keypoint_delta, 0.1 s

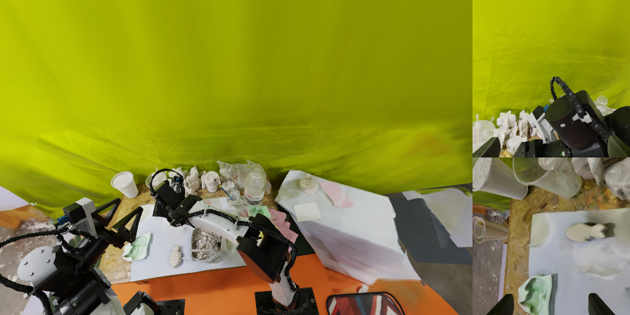R -279 700 353, -57 72 40, 81 56 15, 59. L -296 485 247, 41 -2 91, 89 -21 -41, 87. Camera 862, -1 76 65, 100 1 0

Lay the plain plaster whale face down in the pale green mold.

R461540505535530536588494543 L497502500495501504503504498
